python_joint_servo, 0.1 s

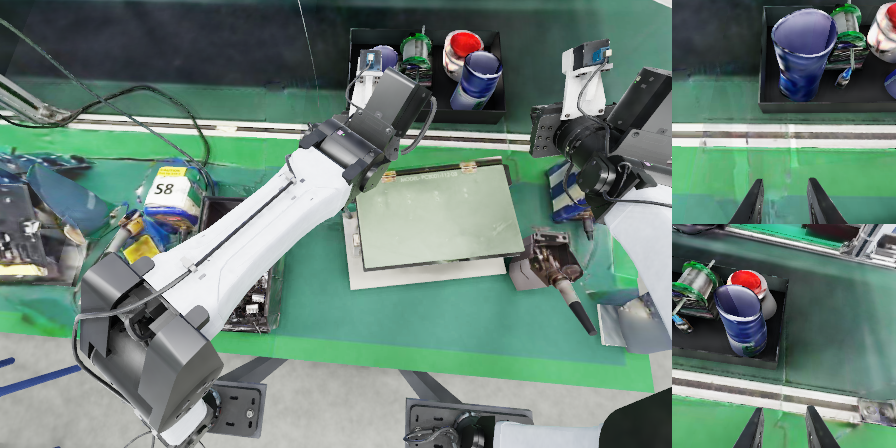R joints -13 107 75 -6 -12 -20, 522 -315 154, 80 3 -60, 14 -98 14, 31. L joints -34 122 100 -31 -24 -27, 494 -22 132, 69 2 -73, 1 -100 -2, 32. Camera 186 -17 626, 25 6 -97, 8 -100 -4
right.servo_j([-0.234, 1.870, 1.315, -0.102, -0.216, -0.341])
right.gripper.move(0.031)
left.servo_j([-0.590, 2.132, 1.745, -0.533, -0.411, -0.463])
left.gripper.move(0.032)

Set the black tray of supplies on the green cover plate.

right.servo_j([-0.203, 2.025, 1.423, -0.116, -0.165, -0.205])
left.servo_j([-0.550, 2.241, 1.807, -0.403, -0.412, -0.407])
